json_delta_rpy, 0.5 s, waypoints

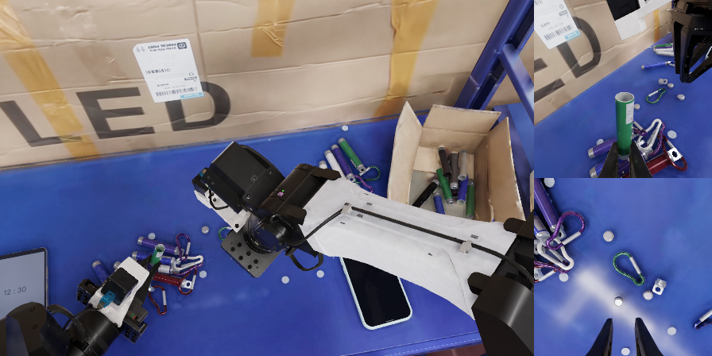R 326 35 52, 24 18 -95, 62 -78 1, 22. L 317 182 57, 72 -66 -21, -69 -67 -27, 12. Camera 56 65 748, 47 -9 -88, -20 -98 0

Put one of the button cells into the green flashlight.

{"right": {"position": {"x": -2.8, "y": 1.0, "z": -10.9}, "rotation": {"roll": -0.4, "pitch": 0.9, "yaw": 0.9}, "grip": 0.22}, "left": {"position": {"x": -0.7, "y": 0.4, "z": 10.1}, "rotation": {"roll": -0.7, "pitch": -2.7, "yaw": -0.3}, "grip": 0.00}}
